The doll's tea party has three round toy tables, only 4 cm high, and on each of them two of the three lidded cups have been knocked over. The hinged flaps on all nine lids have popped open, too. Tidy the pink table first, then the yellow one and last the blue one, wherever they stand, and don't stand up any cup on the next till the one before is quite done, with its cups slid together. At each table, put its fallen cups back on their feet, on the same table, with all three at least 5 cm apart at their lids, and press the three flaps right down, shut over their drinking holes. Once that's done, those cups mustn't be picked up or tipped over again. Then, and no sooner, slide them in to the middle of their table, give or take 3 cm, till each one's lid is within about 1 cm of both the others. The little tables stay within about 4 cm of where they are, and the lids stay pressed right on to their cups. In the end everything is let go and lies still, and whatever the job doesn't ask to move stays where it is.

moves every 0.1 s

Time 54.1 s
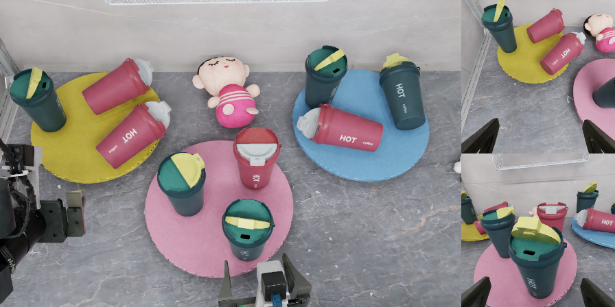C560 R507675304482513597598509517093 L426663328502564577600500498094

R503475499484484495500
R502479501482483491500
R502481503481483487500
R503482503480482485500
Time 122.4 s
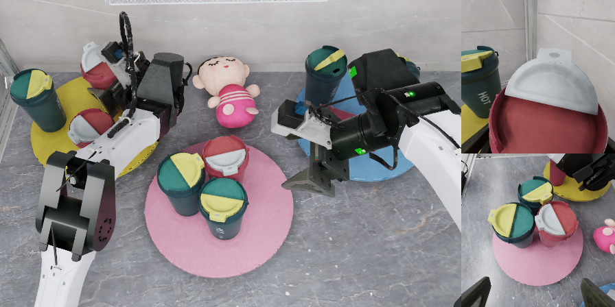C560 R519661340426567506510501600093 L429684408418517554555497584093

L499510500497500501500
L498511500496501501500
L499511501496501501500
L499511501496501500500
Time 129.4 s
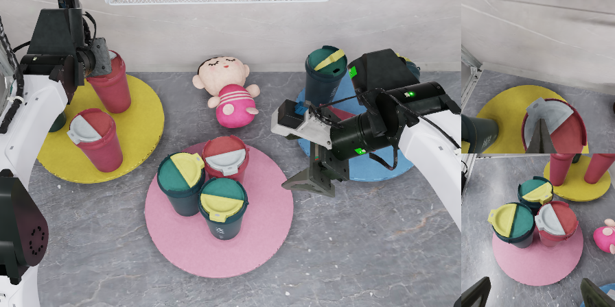C560 R519661340426567506510501600093 L426668407489564576599499516000

L488447468522509501500
L488452471523510501530
L488463471521512502530
L487476466518513503521
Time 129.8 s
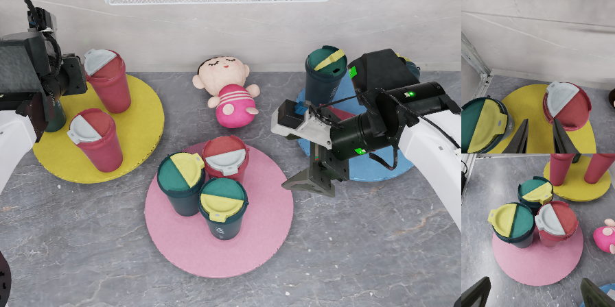C560 R519661340426567506510501600093 L419663395494554584600497508029

L493476477515510502500
L496470479519514503522
L499465479523518503522
L493477471522519504521
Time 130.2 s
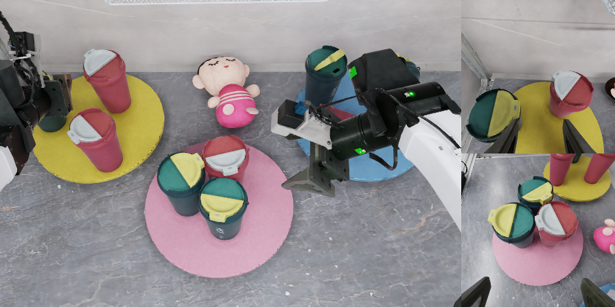C560 R519661340426567506510501600093 L414663387503545589600498497053

L485482470521517505510
L483486472521516505505
L487496478518515505500
L490502483516515504500
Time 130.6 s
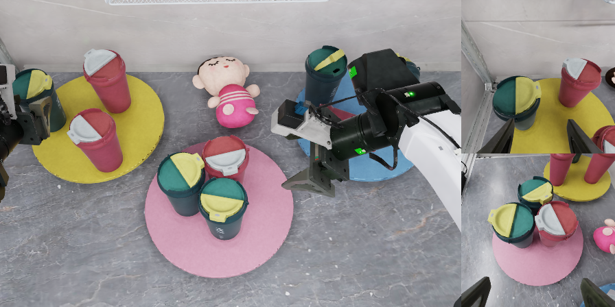C560 R519661340426567506510501600093 L404667379512535593599499488060

L491507487515514504500
L496506492512512504500
L496518494508510503500
L495523495506508502500
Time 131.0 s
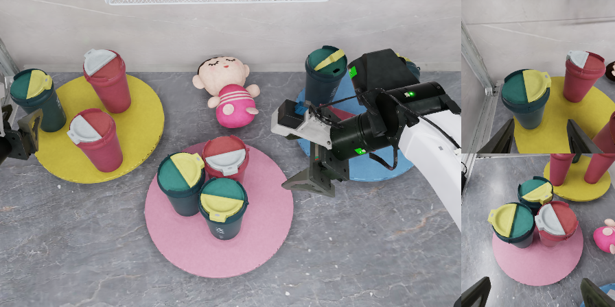C560 R519661340426567506510501600093 L399673377519528594598502480060

L491529495506507502500
L492523494505506502500
L493522495503504501500
L496518496502503500500
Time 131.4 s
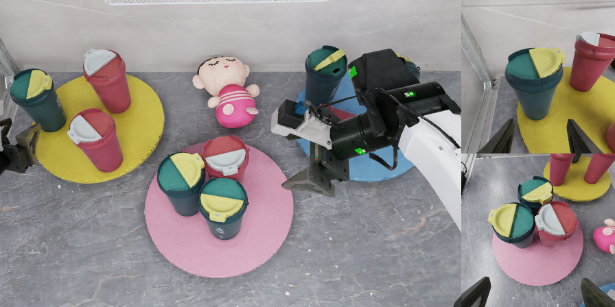C560 R519661340426567506510501600093 L394683376521528594598502478060

L495519497501502500500
L495521496499501499500
L498514496
L500502499502502501500
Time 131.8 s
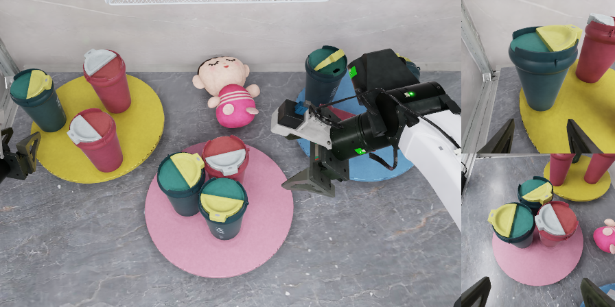C560 R519661340426567506510501600093 L391690376520530593598500479060

L500493502504502502500
L501495504503502501500
L501498505502502501500
L503501505
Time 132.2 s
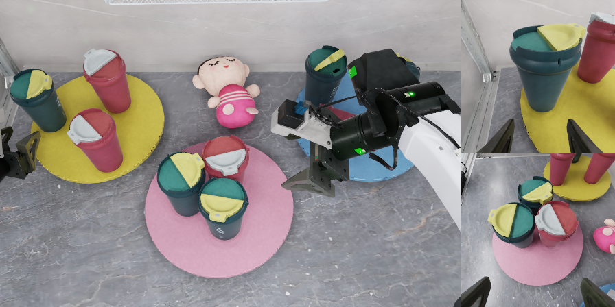C560 R519661340426567506510501600093 L391691377521530593598500479060

L504503504501502500500
L505503504500502500500
L504502504
L504499504
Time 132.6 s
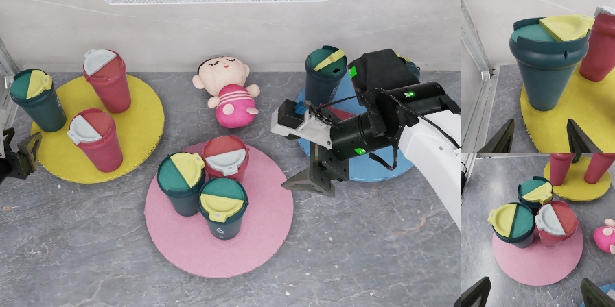C560 R519661340426567506510501600093 L390693378521531593598499479060

L504499502
L505497501
L505496501
L505496501
L505496501
L504496501
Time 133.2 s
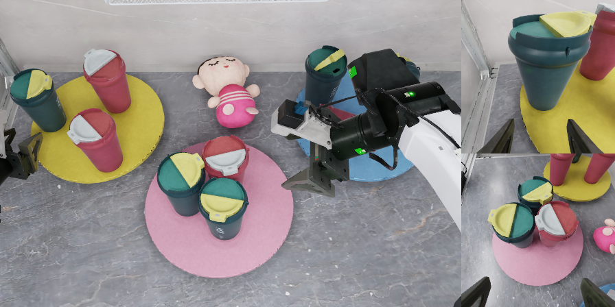C560 R519661340426567506510501600093 L391694378521531593598499478060

L504496501
L502497500
L501497500
L501498499
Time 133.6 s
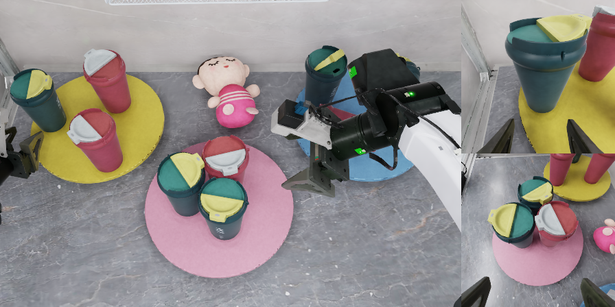C560 R519661340426567506510501600093 L391693378521531593597500478060

hold
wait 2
L503510510497499498500
L505520521495499496500
L504522523494498496500
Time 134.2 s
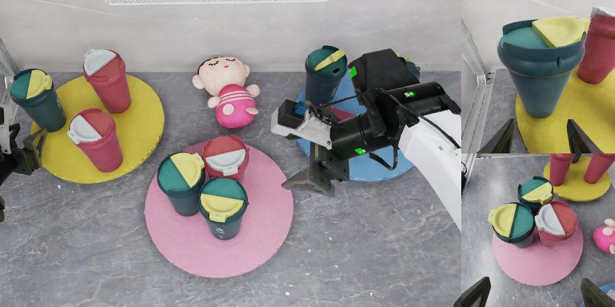C560 R519661340426567506510501600093 L393694382523530592597500476060

L502522525494497496500
L500517524495495496500
L504510524497495497500
L511508521498496498500
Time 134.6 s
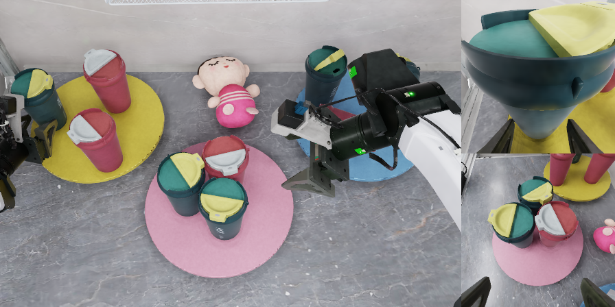C560 R519661340426567506510501600093 L396697389523531592597499476060

L517507517498497498500
L519505516498497498500
L521501517499498499500
L520498517
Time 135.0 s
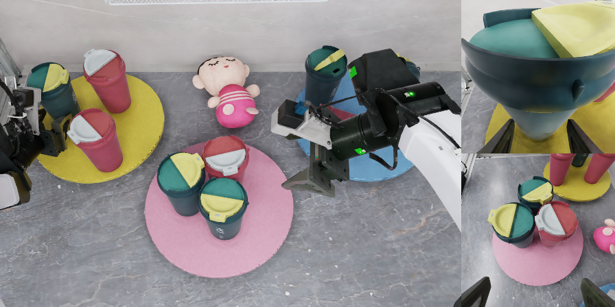C560 R519661340426567506510501600093 L404697393523532592597499476060

L516497516500498500500
L512497514501498500500
L506501510
L503503507
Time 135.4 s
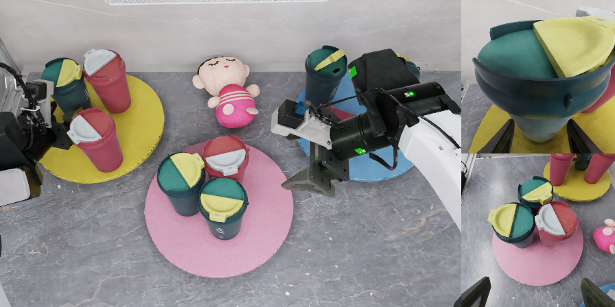C560 R519661340426567506510501600093 L409695396523531592597501475060

L500503506
L499502505
L499502505
L499502505
L499502505
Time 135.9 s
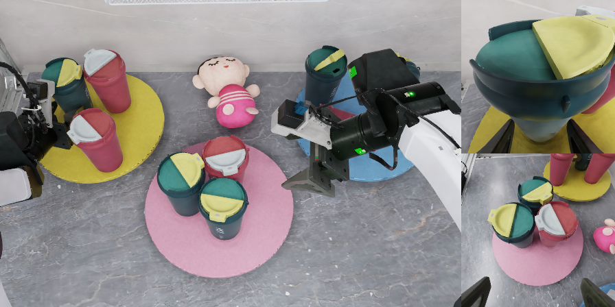C560 R519661340426567506510501600093 L409695396523531592597501476060

L499502505
L499502504
L499502502
L497491488502501501500
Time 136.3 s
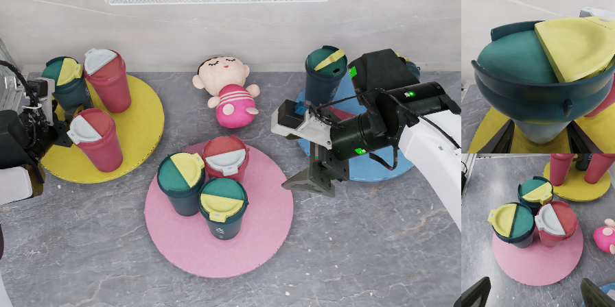C560 R519661340426567506510501600093 L409695397522530593597500477060

L496480474505503502500
L489478461506501503500
L482471456508498504500
L477466463511496505500
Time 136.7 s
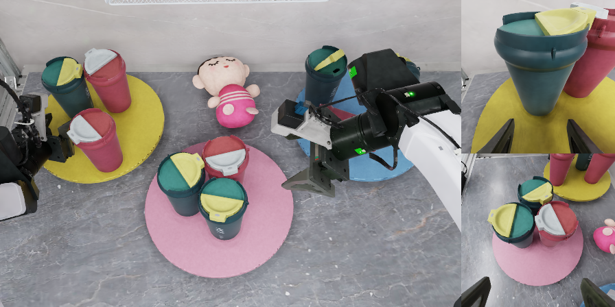C560 R519661340426567506510501600093 L406694387521530593598500478060

L479476463511491504500
L484488461510486503500
L489493469507488502500
L491492469506485501500
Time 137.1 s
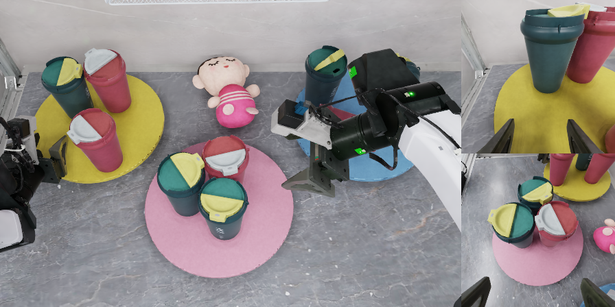C560 R519661340426567506510501600093 L403696376511527596599501488060

L492487467506483501500
L494487471505485501500
L496485468503485500490
L495484465501483500490
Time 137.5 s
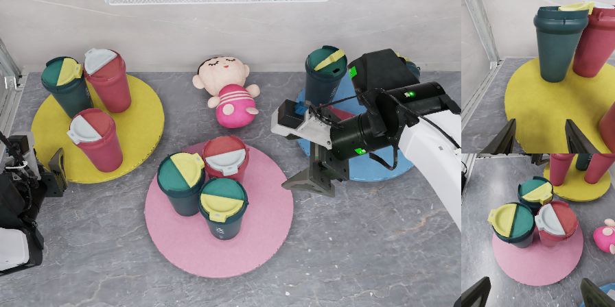C560 R519661340426567506510501600093 L403696367498527596600500501053

L496486457499482500494
L503489456497482500500
L509496457494481499500
L512504458491482498500
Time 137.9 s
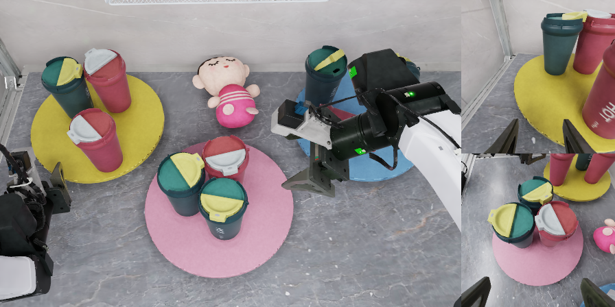C560 R519661340426567506510501600093 L407692355486528595599500515051

L517506465491484498500
L521508469492485499500
L521510474492487500500
L523512480493489500500
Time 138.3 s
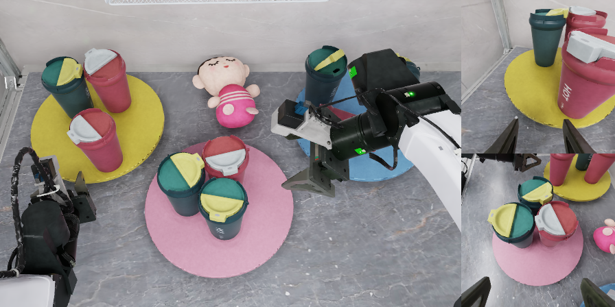C560 R519661340426567506510501600093 L419691350480532593598499522051

L522512487494491501500
L523511491495492501500
L516508495496493501500
L511506497497494501500
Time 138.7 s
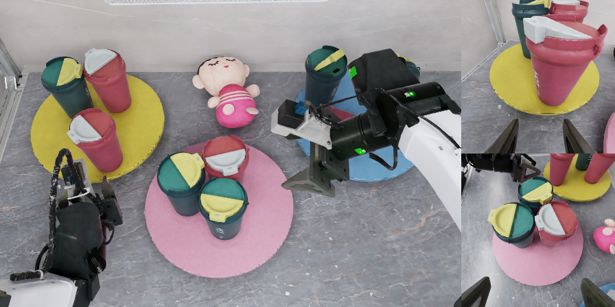C560 R519661340426567506510501600093 L430693348478534591597500523051

L508506498497495502500
L508506497497497502500
L508506498498498502500
L504505497498498502500
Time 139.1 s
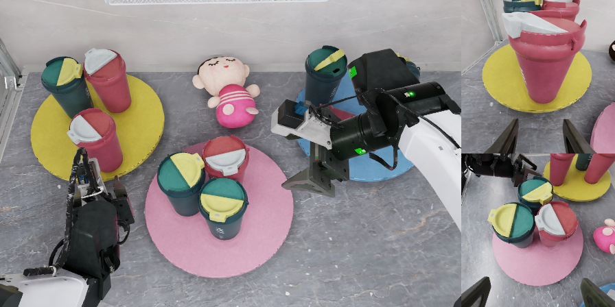C560 R519661340426567506510501600093 L435694349478535591597500523051

L503504498498498502500
L499500501500498501500
L497499503
L495500505500498500500
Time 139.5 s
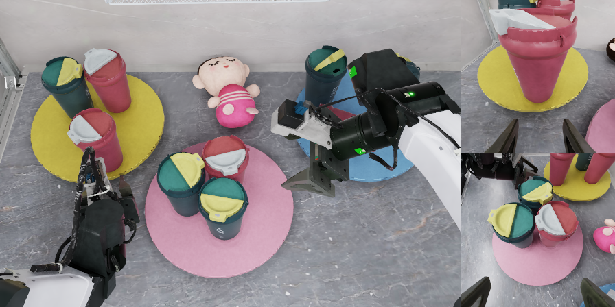C560 R519661340426567506510501600093 L437694350479535591597500523051

L494498506
L494498504
L495498501
L494500499
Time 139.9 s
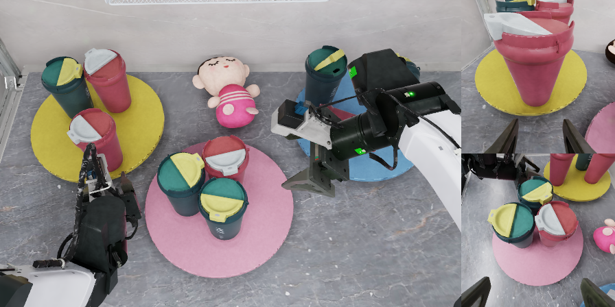C560 R519661340426567506510501600093 L438694351478535591597500523051

L494500499
L494500499
L494500499
L495500499
L497500498
L498500498
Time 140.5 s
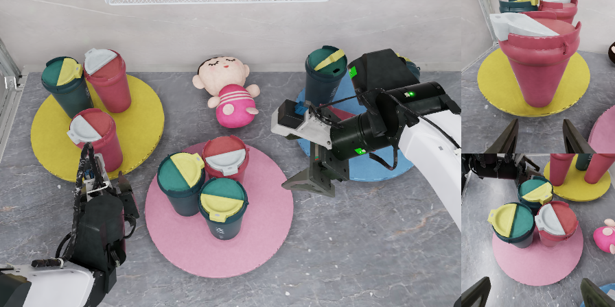C560 R519661340426567506510501600093 L436694351477535591597500524051

L499500498
L499500498
hold
hold
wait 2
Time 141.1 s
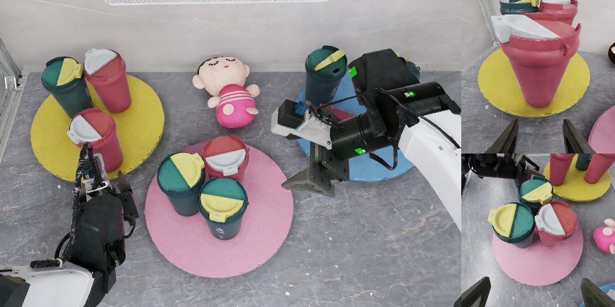C560 R519661340426567506510501600093 L436693351477535591597499524051

L499502499
L499502499
L500502499
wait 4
L497502512
L493504524501499500500
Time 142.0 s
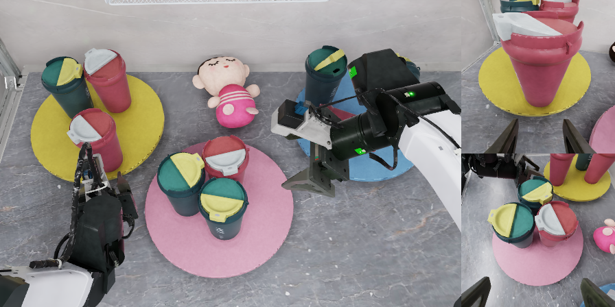C560 R519661340426567506510501600093 L435694352477535591597500525051

L491504534
L493502538
L495496535503502499500
L495494532504502499500
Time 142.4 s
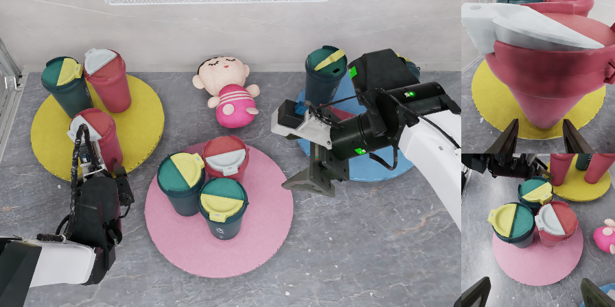C560 R519661340426567506510501600093 L432697361475537590596500526051

L495495529503502500500
L494497529
L493497529
L492497529
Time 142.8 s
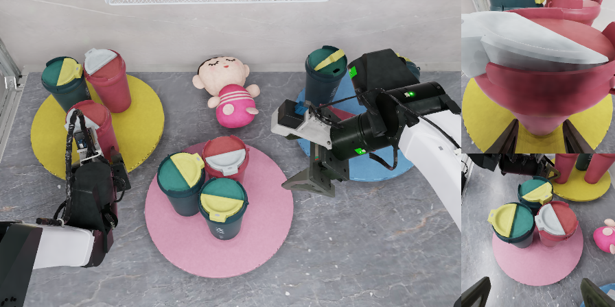C560 R519661340426567506510501600093 L430696368476536590597500526051

L492498528
L493499528
L493501525
L494501522
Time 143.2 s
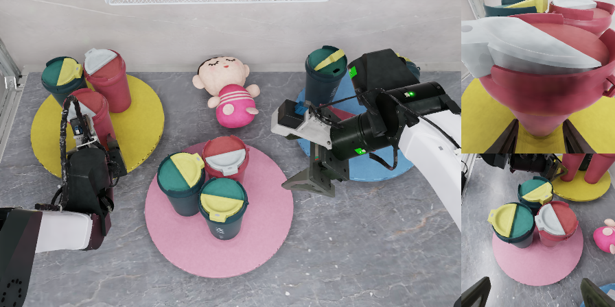C560 R519661340426567506510501600093 L427696375476535591597499526051

L496503517
L498503514
L499503510
L500503508
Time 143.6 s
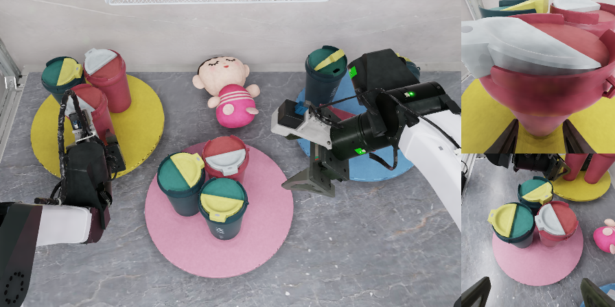C560 R519661340426567506510501600093 L426696377477534591597499525051

L500503507
L500503507
L500503507
L500503505
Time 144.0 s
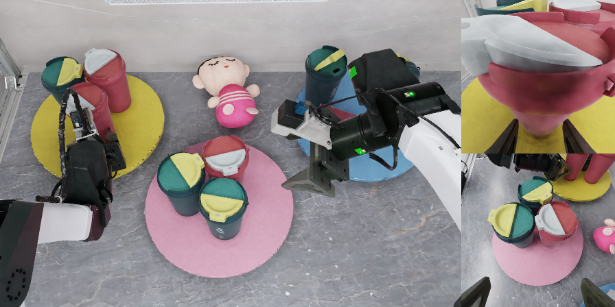C560 R519661340426567506510501600093 L426696379477534591597499525051

R502499515502508501486 L499502502
R504499530503515502486
R507498542504522503470 L503498490
R510496548504527503477 L506496480
